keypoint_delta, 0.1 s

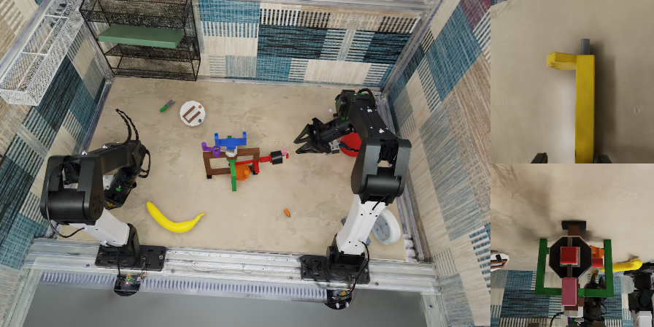R 189 803 521, -72 70 -3, 6 2 -100, 31. L -411 908 366, -54 81 -22, 11 33 94, 30. Camera 946, 2 87 49, 100 -2 0

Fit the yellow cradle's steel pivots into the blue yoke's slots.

R500500500500499504500500495 L495509503500499503500505510
